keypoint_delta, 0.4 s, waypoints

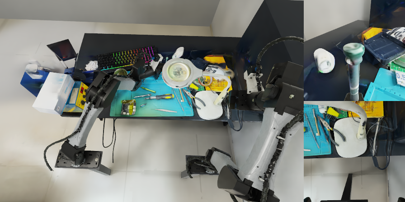R 336 550 293, 3 89 46, 100 0 -6, 93. L 88 781 648, 88 9 48, 48 0 -88, 8. Camera 849, 1 88 47, 100 -1 0

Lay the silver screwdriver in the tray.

R500500500 L501435484486523521489514512
